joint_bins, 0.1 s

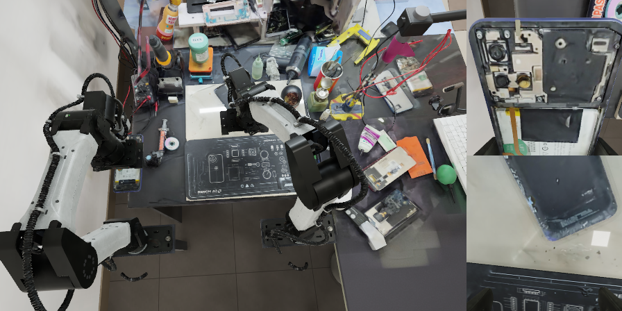R joints 23 99 65 -44 -3 21, 313 -86 62, 15 13 -98, 6 -99 -12, 89. L joints 0 73 57 -74 0 0, 196 230 131, -1 -1 -100, 0 -100 1, 75. Camera -44 -47 864, 32 -1 -95, -6 -100 -1

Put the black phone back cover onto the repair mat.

126 138 140 124 128 119 244 128 128 128 128 128 128 153
